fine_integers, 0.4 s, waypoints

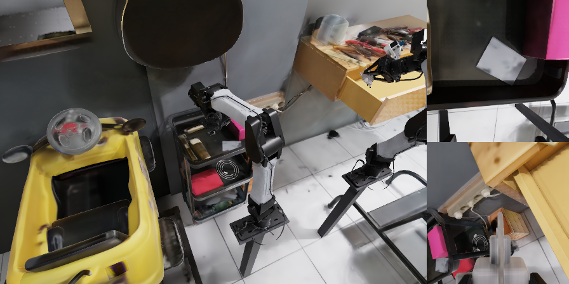R 245 -337 352, 73 15 -67, -34 -76 -55, 43. L 359 275 193, 27 -35 -90, 7 -92 38, 54. Camera -314 601 912, 62 -28 -73, -41 -91 0
24494,-33744,35200,-24304,7811,-9837,4284,35912,27535,19261,27355,1693,3523,5384

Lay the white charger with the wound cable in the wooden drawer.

24498,-41923,34895,-26715,9377,-11575,0,36447,32755,12820,30643,1532,3551,5454
